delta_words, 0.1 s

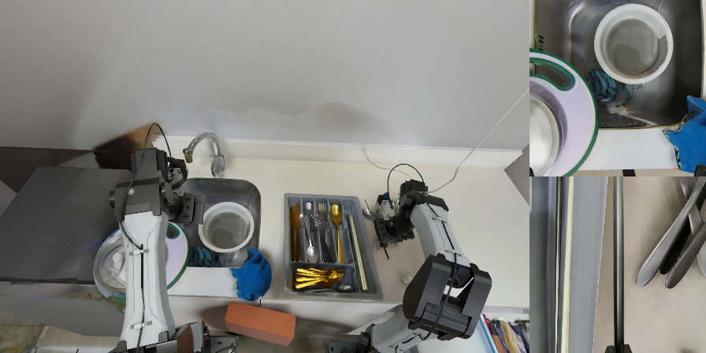R 402 768 373, -2 99 13, 100 1 6, 5. L -193 584 350, 2 90 43, 100 -1 -3, 92. Camera 877, 2 78 63, 100 -3 0

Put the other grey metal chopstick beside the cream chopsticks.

R left 32 up 10 near 11 tipaway 2 cw 4 tipright 1 close 5 L tipaway 0
